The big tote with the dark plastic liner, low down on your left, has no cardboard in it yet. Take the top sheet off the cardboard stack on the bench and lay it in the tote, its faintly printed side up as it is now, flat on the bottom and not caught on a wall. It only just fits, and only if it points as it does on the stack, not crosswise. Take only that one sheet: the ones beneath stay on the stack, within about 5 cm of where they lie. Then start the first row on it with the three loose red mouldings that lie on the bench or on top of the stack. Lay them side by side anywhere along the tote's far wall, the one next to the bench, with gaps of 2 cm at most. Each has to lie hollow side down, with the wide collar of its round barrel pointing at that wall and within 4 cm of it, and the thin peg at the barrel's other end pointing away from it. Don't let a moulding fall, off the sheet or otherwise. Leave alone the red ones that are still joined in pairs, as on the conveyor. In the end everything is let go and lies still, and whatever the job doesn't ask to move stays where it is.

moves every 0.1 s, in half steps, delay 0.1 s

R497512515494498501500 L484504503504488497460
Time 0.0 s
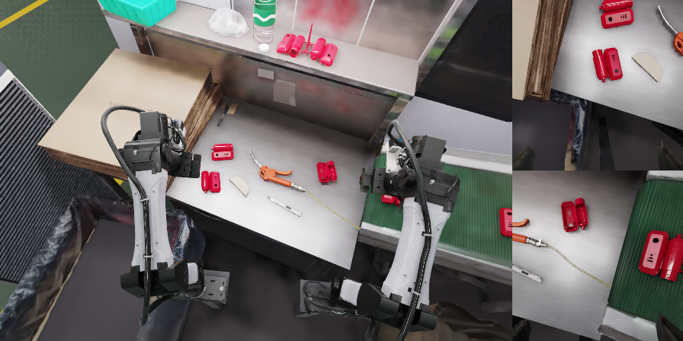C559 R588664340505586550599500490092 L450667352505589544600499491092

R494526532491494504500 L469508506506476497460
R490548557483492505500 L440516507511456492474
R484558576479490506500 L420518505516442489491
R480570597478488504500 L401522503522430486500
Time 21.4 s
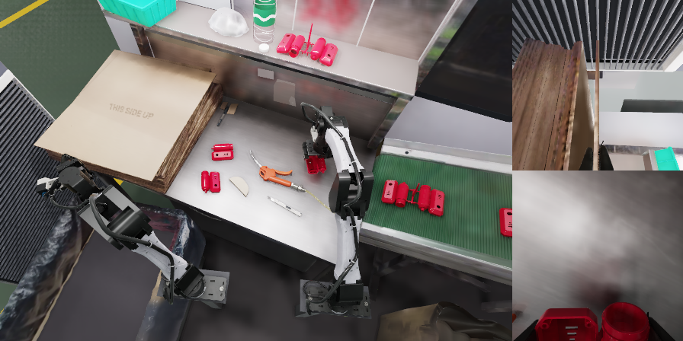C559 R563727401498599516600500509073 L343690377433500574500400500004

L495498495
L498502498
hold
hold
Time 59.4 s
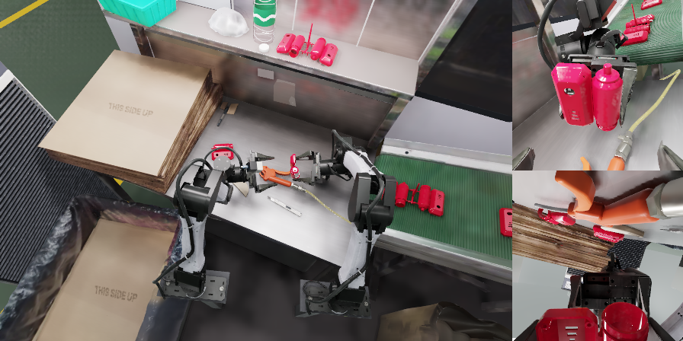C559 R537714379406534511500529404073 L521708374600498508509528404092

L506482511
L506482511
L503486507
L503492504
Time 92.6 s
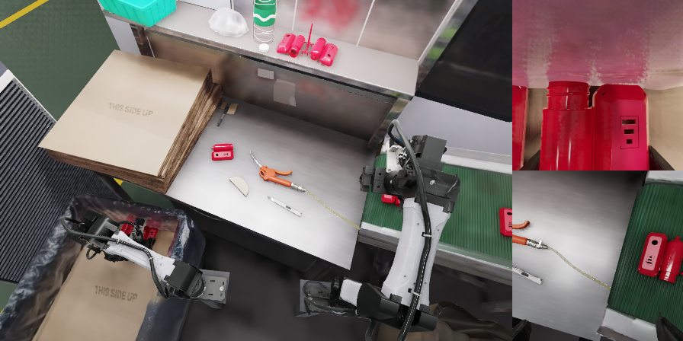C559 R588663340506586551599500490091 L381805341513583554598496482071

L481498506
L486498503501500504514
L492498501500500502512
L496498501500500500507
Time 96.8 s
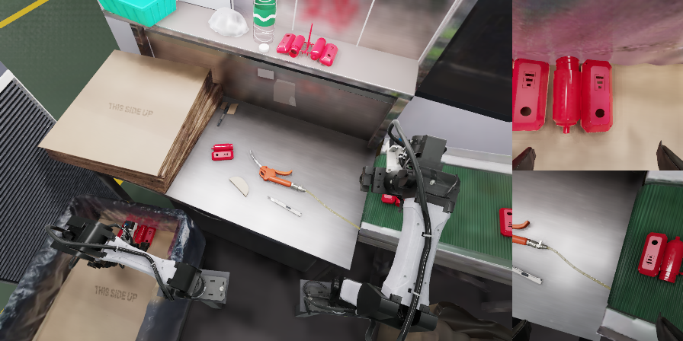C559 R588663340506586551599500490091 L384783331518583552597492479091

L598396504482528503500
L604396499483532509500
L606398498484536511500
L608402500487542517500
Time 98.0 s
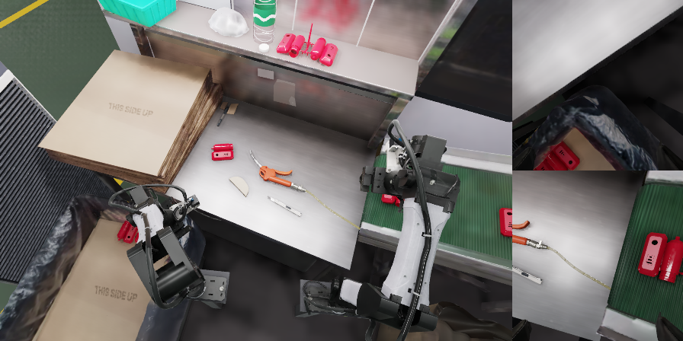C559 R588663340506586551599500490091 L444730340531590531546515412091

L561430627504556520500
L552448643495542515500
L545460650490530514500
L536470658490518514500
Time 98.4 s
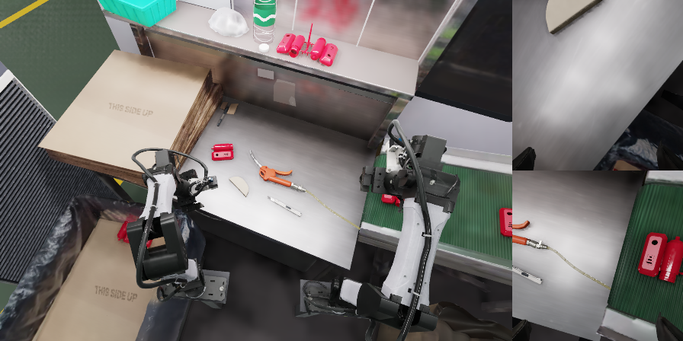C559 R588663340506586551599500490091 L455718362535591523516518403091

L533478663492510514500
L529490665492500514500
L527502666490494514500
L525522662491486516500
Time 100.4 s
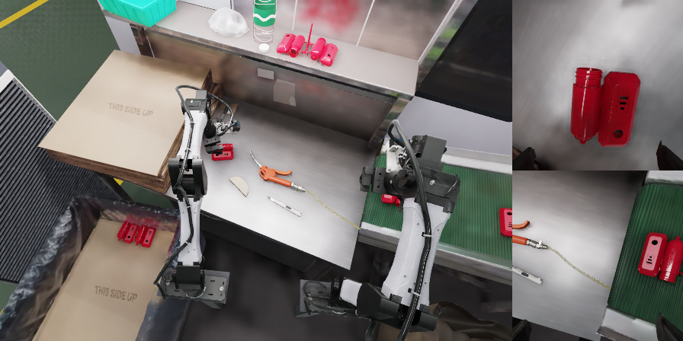C559 R588663340506586551599500490091 L466722414523596515520510403091

hold
hold
L502512500
L506524497
L506530491
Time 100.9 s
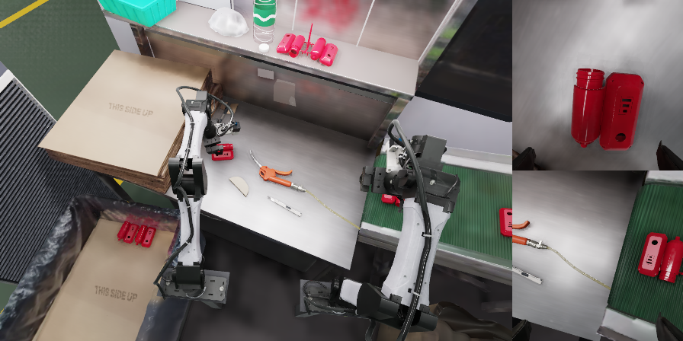C559 R588663340506586551599500490091 L466727414523596514520509402091

L508512490
L508492499506502501500
L507480503510502500500
L506474509512500500500
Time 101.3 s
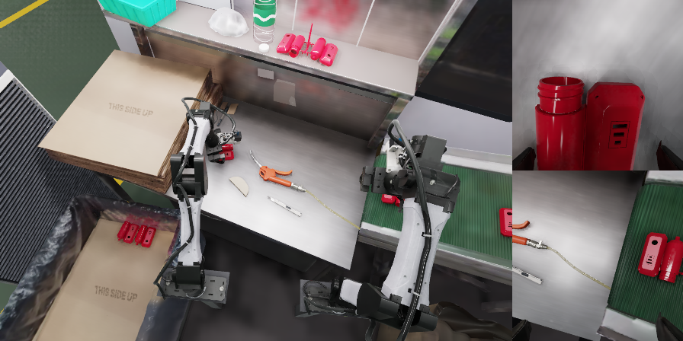C559 R588663340506586551599500490091 L467737412523597510519506402091

L503478506510500500500
L503472507510500500500
L503480507508500500500
L503486507508500500500
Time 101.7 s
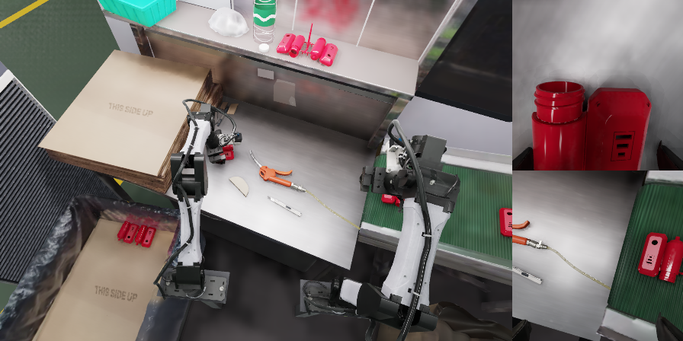C559 R588663340506586551599500490091 L467738412523597511519507402091

L503492507506500501500
L505496507
L505500507
L505502507
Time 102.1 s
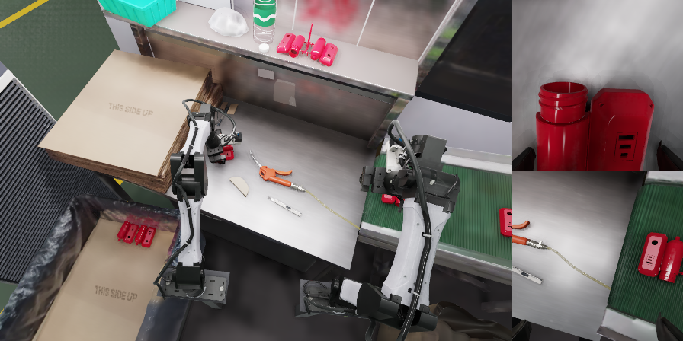C559 R588663340506586551599500490091 L467738413523597513520508402091

L505504507
L505504507
L505504507
L505504507504502499495
L505504507504502499495
L505504505
L504504501
L502504500
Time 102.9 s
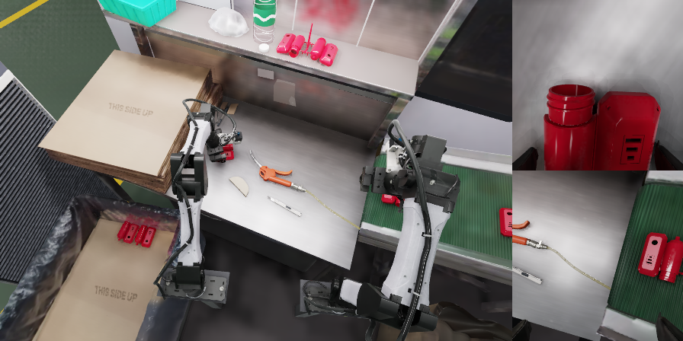C559 R588663340506586551599500490091 L467738414523596515520510402087

L502504498
L502504498500502502473
L502504498500502500473
L499504496498500502487
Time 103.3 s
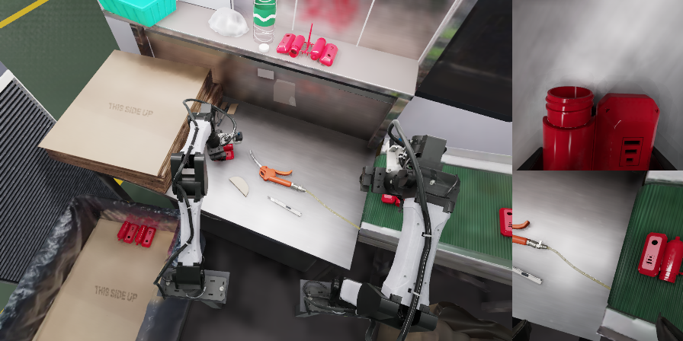C559 R588663340506586551599500490091 L468738414524596515519511402074

L499504496498500502487
L499504496498500502487
L497488494
L497474493
L495456493
L493438495
L493422505
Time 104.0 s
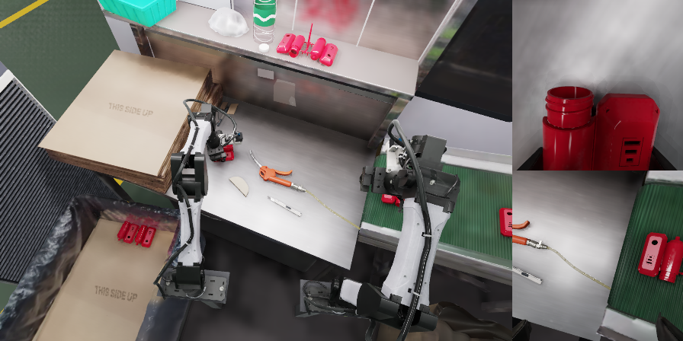C559 R588663340506586551599500490091 L467737411523597510519506402074

L492414514510500500490
L494432513510500498490
L494452511508500499490
L493466507
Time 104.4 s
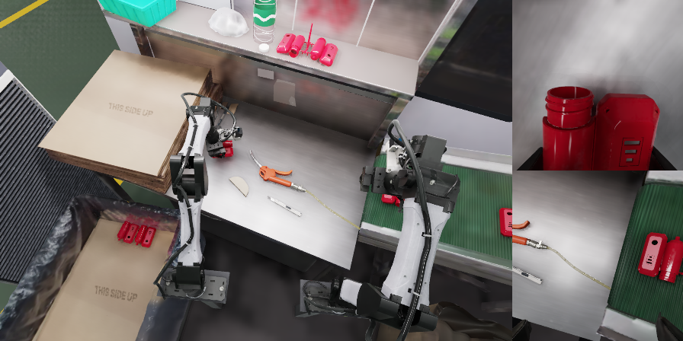C559 R588663340506586551599500490091 L467730413522597513519508402074

L493470507506500499490
L493474507
L493474505
L495478507
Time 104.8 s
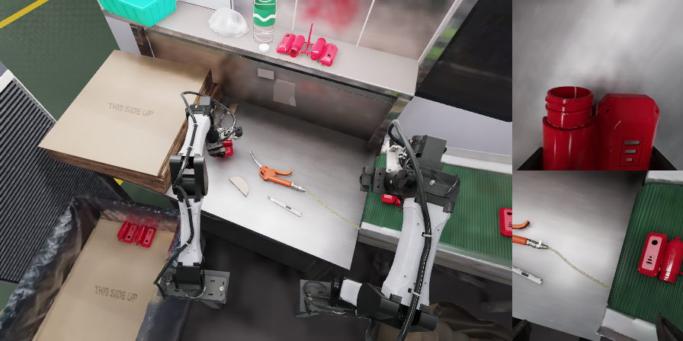C559 R588663340506586551599500490091 L467727413522597513519509402074

L497486505
L498494500
L500494500
L498494500
L498494500
L500494500
L500496500
L500496500
L500496498
L500496500
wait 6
L500498498500488500490
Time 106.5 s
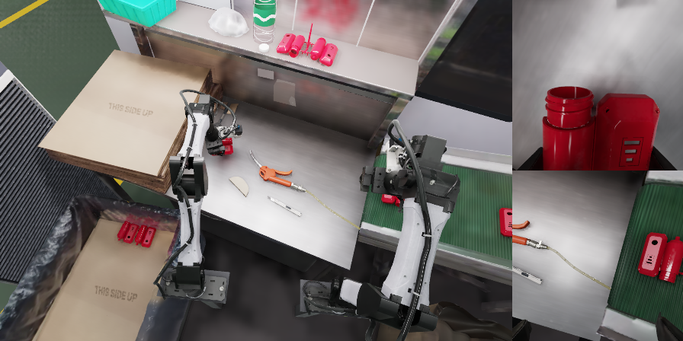C559 R588663340506586551599500490091 L467726413523596514519510402074

L501498496500476500490
L501496494500458498490
L502488491500446500490
L504484489500432500490
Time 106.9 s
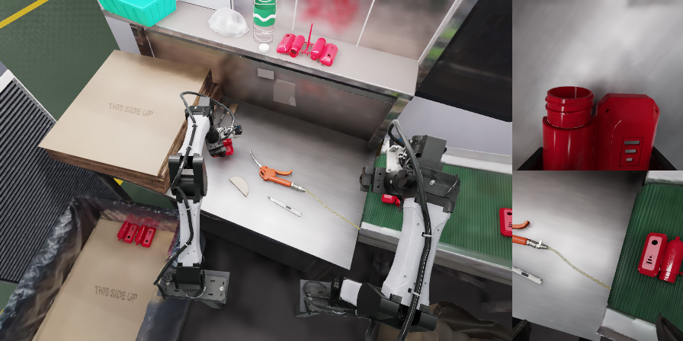C559 R588663340506586551599500490091 L467728413523596517533509406074

L501488485498420502490
L507492482496414503490
L507496482494410503490
L503496485496414503490
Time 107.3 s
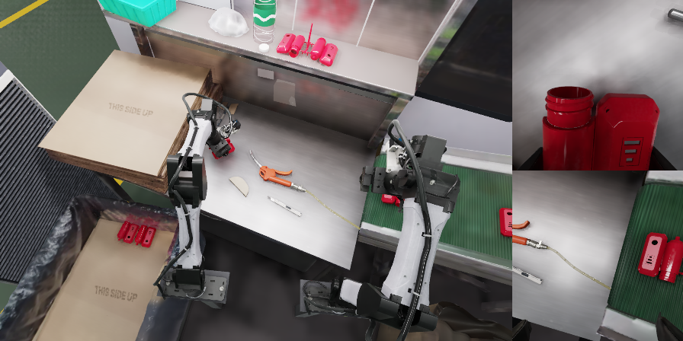C559 R588663340506586551599500490091 L468727411515596523566507425074

L498496488498418502490
L496498489501432504490
L496502489501442506490
L496512491501462506490
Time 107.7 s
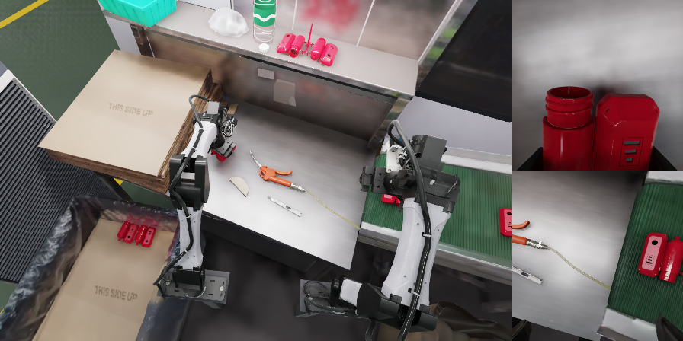C559 R588663340506586551599500490091 L469728409508597524588505452074

L497520494503476507490
L495524497503488507490
L497522496501492508490
L499518496501496508490
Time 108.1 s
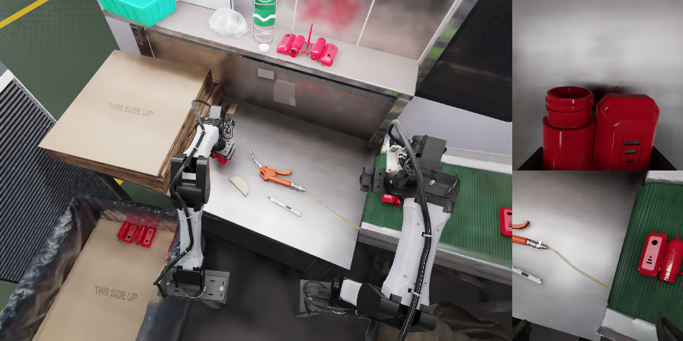C559 R588663340506586551599500490091 L469732408506597525591505460074

L500520498501496508490
L499522496501498508490
L499522496501498508490
L499522494500498508490
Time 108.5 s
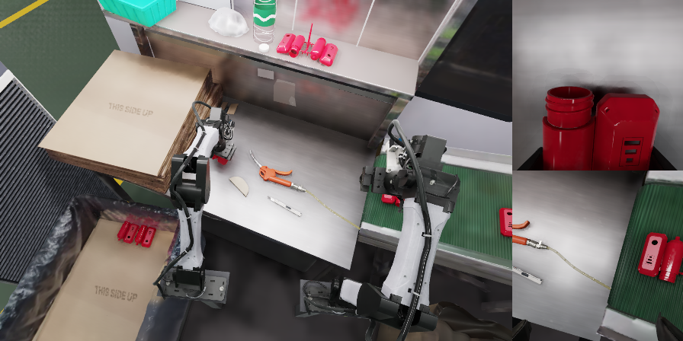C559 R588663340506586551599500490091 L469734409506596526592505460074

L499520496500498508490
L500520498500498508490
L499522496500498508490
L499524496498498509490
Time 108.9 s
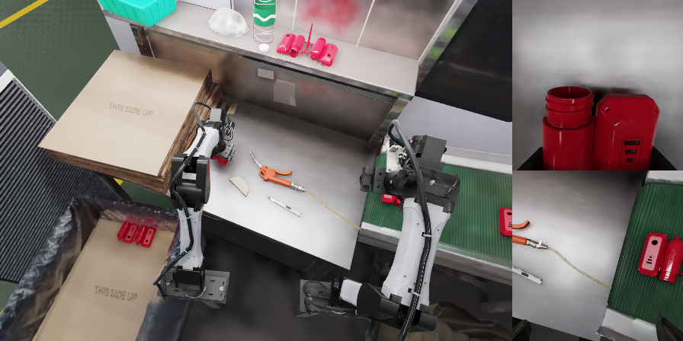C559 R588663340506586551599500490091 L469734409506596527592505461074

L499526494498498509490
L499524494498498509490
L499526494498498509490
L499524494496498509490
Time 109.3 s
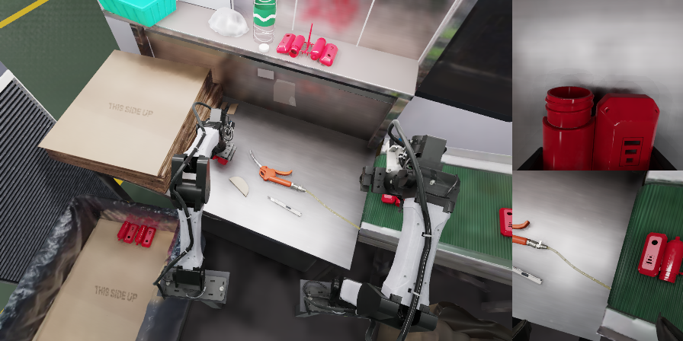C559 R588663340506586551599500490091 L469735410506596528592506461074

L500524492496498509490
L501524494496498509490
L499524494496498509490
L499524494497498507519
L499522494497498505519
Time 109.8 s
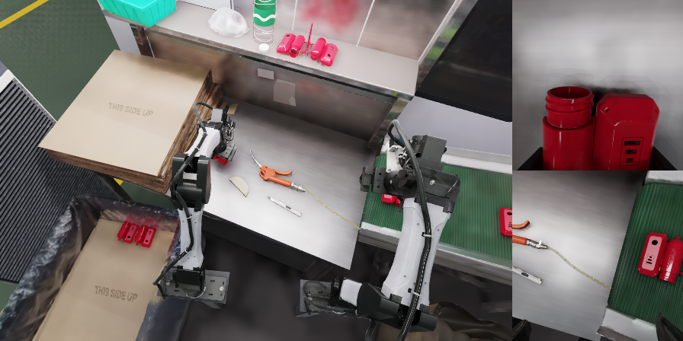C559 R588663340506586551599500490091 L469735410504596528592508461078

L497518494496498503513
L500510498
L500502502
L501494504
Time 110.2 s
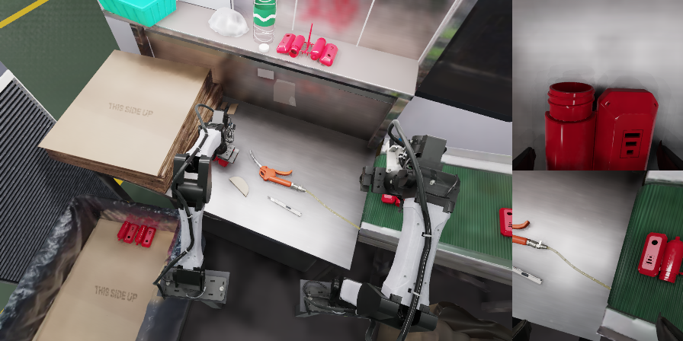C559 R588663340506586551599500490091 L468737409502596527592509462091

L503484506
L503474507
L504464511
L505454515506502499500
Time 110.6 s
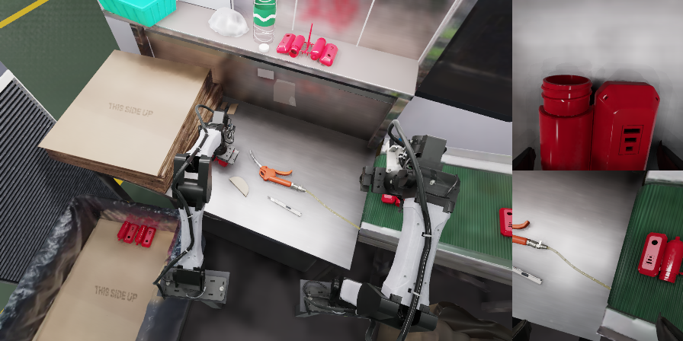C559 R588663340506586551599500490091 L468737407501597524592508462091

L503444518506502499500
L503436516508502499500
L503442514517504491500
L501450506524506485500
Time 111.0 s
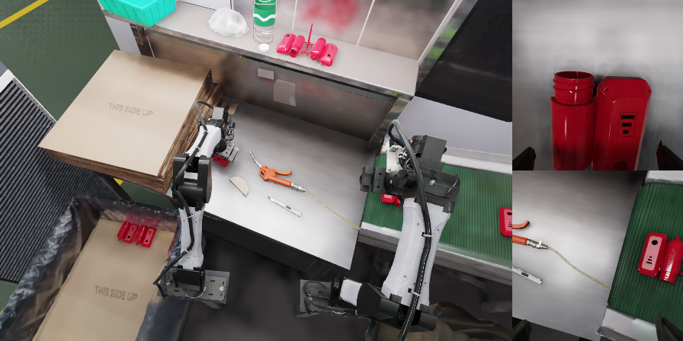C559 R588663340506586551599500490091 L468733408501597524592508462091

L497448494527510481500
L497438486530512476500
L494432489534514473500
L495434485531514472500
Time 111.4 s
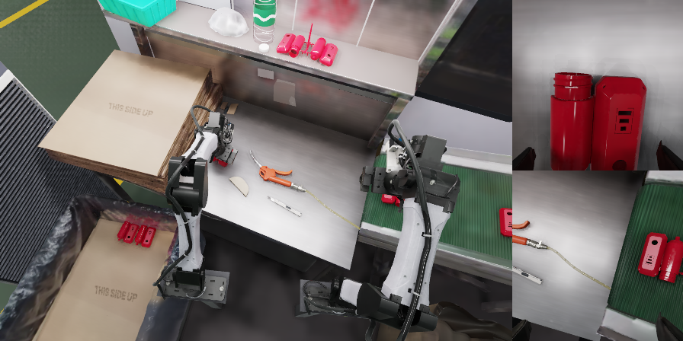C559 R588663340506586551599500490091 L467732406511592538592506460091

L501440484531516472500
L503442483531516472500
L506448487522514477500
L507452493513512485500
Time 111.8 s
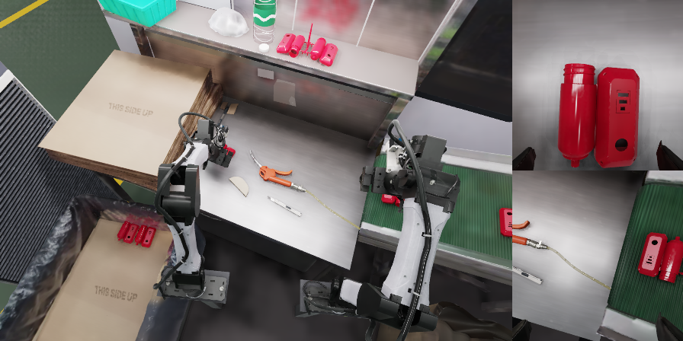C559 R588663340506586551599500490091 L466730404521586547591501458091

L509452502512510490500
L505454505513508491500
L503454506511508494500
L501454504511506494500
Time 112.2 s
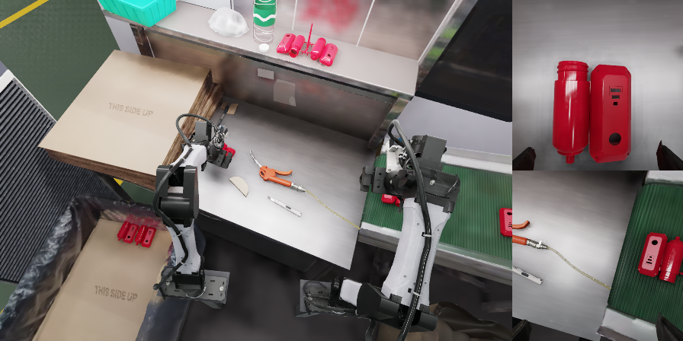C559 R588663340506586551599500490091 L467729404524585547590499456091

L501460504511504496500
L501474504507504497500
L502492500
L500504498
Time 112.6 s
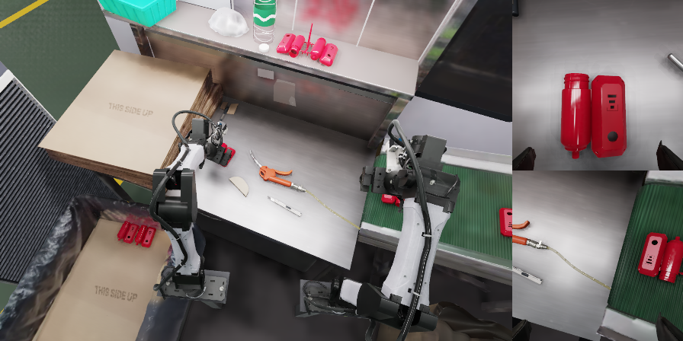C559 R588663340506586551599500490091 L468723404527582551589499453091

L500506498
L498506498
L498506498
L498504500
L500504500
L500504500
L500504500
L500504500
hold
L501514504498498500500
L501524508
L500534510498496500500
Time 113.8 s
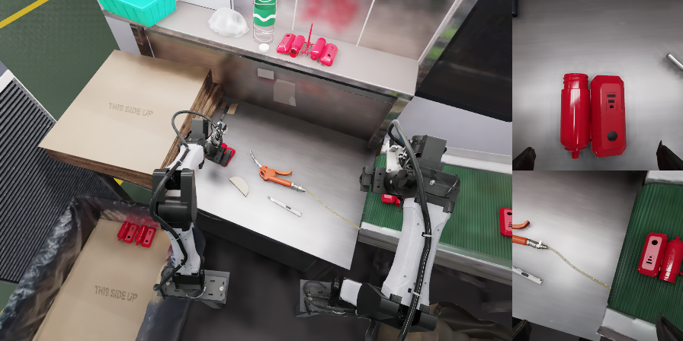C559 R588663340506586551599500490091 L467723405527581551588500453091

L501546508496496501500
L503556504494496501500
L502560502494496501500
L502558502492496501500
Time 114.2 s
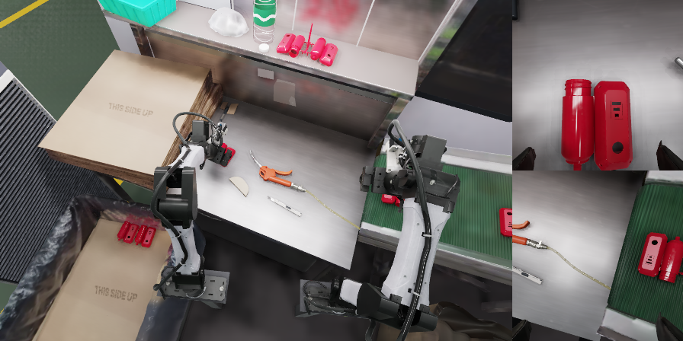C559 R588663340506586551599500490091 L467728407527581553589500454091

L502554502492496501500
L502548502494496501500
L502544502494496503500
L502542502494496503500
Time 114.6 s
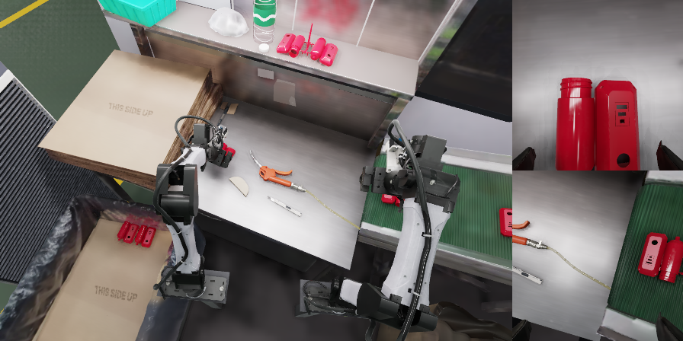C559 R588663340506586551599500490091 L467732407527581552589500454091

L502542502494496503500
L502540502494496501500
L504538499494496501500
L504534499494496501500
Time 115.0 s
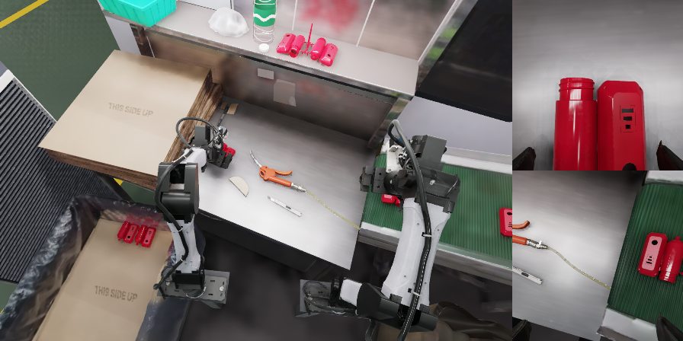C559 R588663340506586551599500490091 L467735408527581552589500454091

L504530499494496503500
L504528499494498503500
L504524499
L504522499496498503495
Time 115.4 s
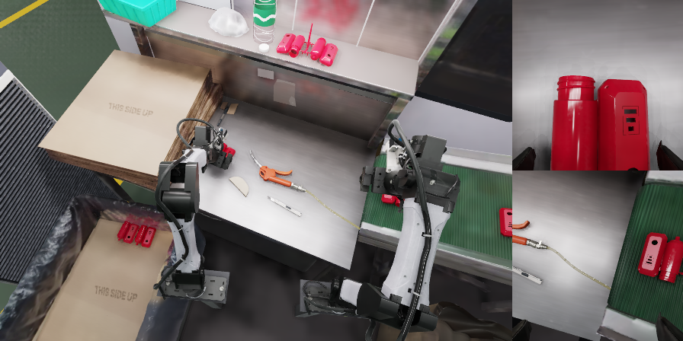C559 R588663340506586551599500490091 L467737408527581551589499455091

L504520501496498503495
L504520499
L504518499
L504508501
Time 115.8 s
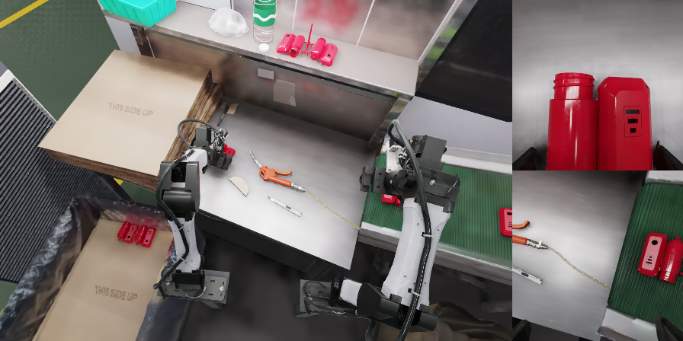C559 R588663340506586551599500490091 L467739408526582551589500455087

L502504502
L502504502500500500473
L502504502500500498473
L502504500500500498488
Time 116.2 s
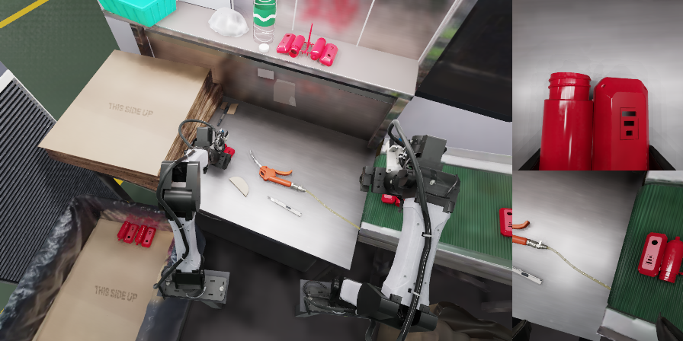C559 R588663340506586551599500490091 L468739408525582551590500456071

L502504500500500498490
L502504498498500498490
L502504498498500498490
L501488496
L499474492
L498456490
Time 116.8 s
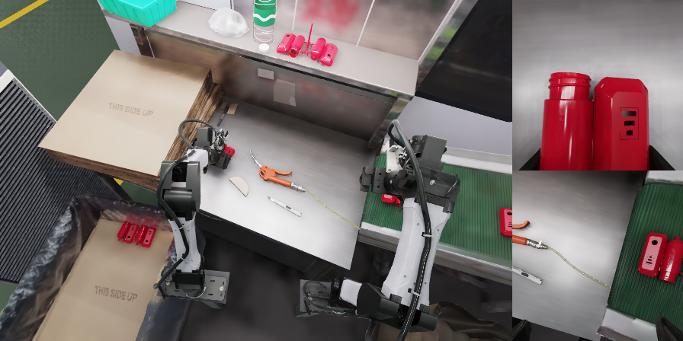C559 R588663340506586551599500490091 L468739408525582551590500456071

L496438491
L494422491
L493408497510502498490
L494412509514502499490
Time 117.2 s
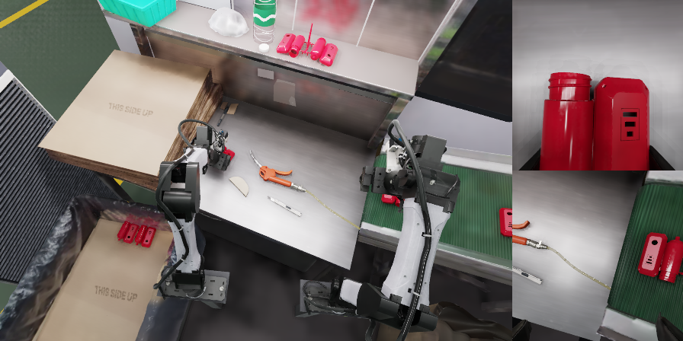C559 R588663340506586551599500490091 L467738403525586544590496456071

L497416519518502499490
L498420523520502498490
L498426521520502498490
L498426521518502499490
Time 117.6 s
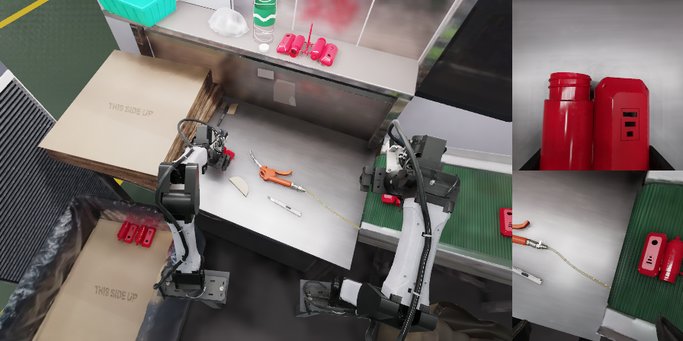C559 R588663340506586551599500490091 L467736403525587544590496456071

L498426521518502499490
L499434518516502499490
L498456513512502500490
L497482505
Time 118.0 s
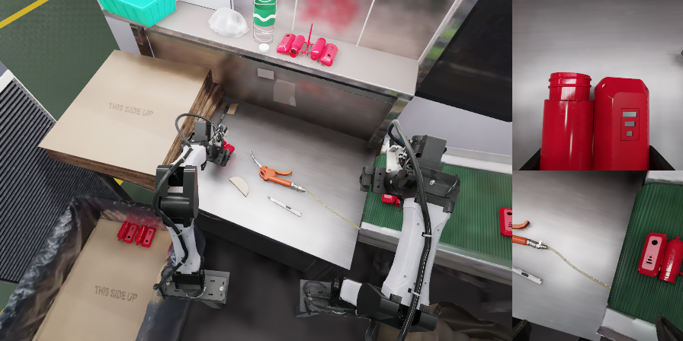C559 R588663340506586551599500490091 L468727406526583550590499455071

L496502501
L496504501
L496504501
L496504501
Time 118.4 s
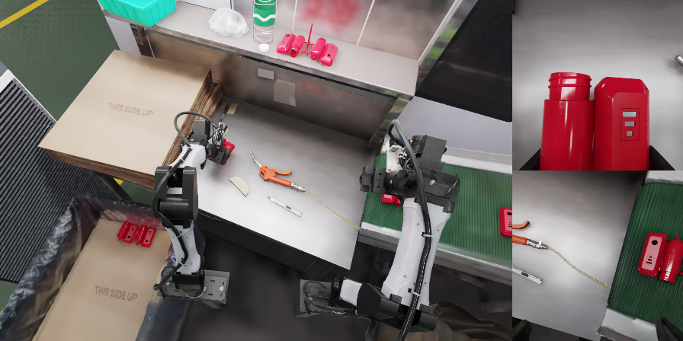C559 R588663340506586551599500490091 L468726406526582551589500455071

L498504500
L500504500
L500504500
L500504500
L500504500
L500504500
L496502476498500498490
L491500453495502497490
L484496407491504496490
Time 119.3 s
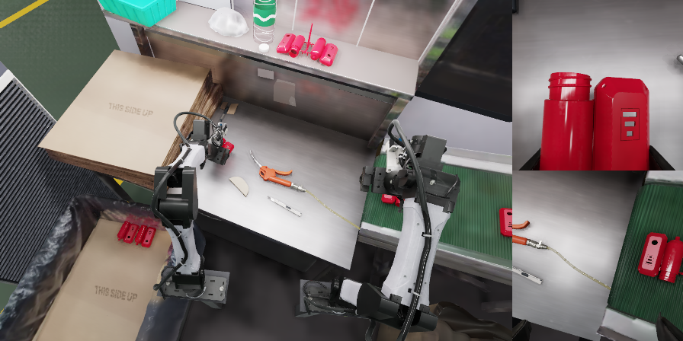C559 R588663340506586551599500490091 L467727404526583550589499455071

L480488375491506494490
L476486352490506490490
L474490342492506489490
L467498337493502487490
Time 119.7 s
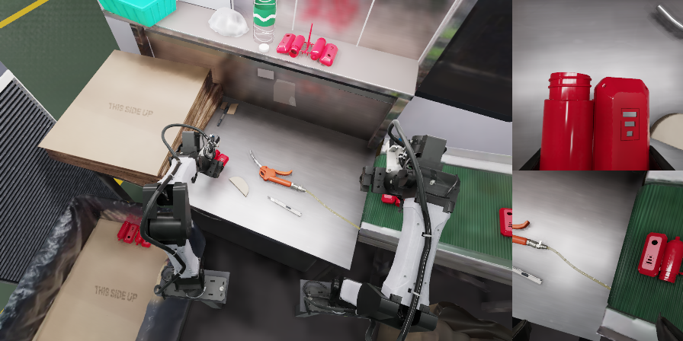C559 R588663340506586551599500490091 L461723383529584547589494455071

L465504338495500485490
L454510344499492484490
L449518349501486484490
L437530359503476483490
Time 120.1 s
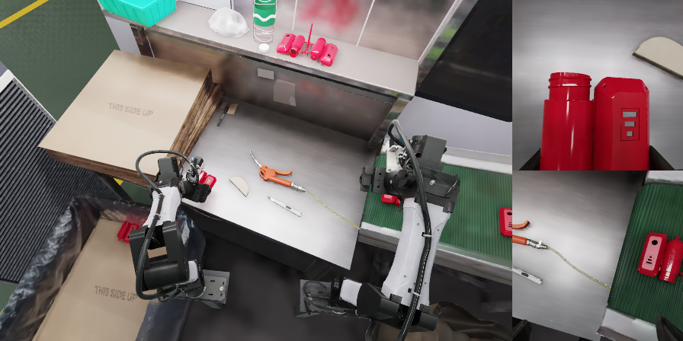C559 R588663340506586551599500490091 L450722357530581550592488464071

L428538369505468485490
L417556387502462487490
L414568402498462488490
L414590423492472489490
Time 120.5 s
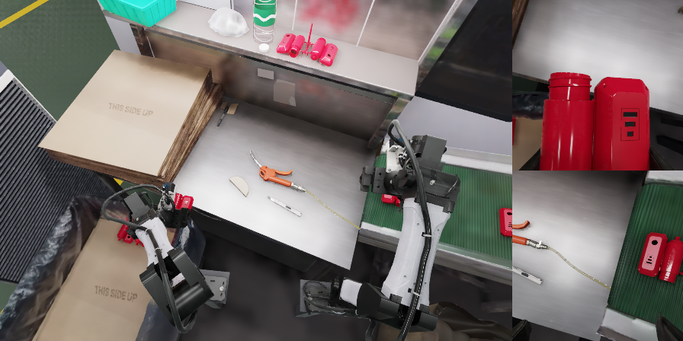C559 R588663340506586551599500490091 L432728338518579558598484491071

L415606439488480492490
L426624455487494494490
L436632465485502495490
L445640478487510498490
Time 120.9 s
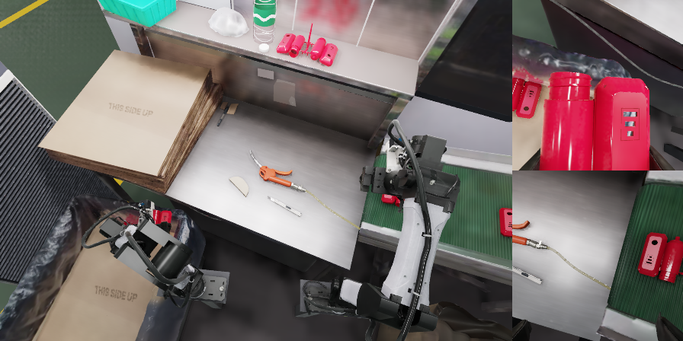C559 R588663340506586551599500490091 L414746331513582556598481504071

L439640489491514506490
L446644496492518512490
L461650499494522511490
L477648506496524513490
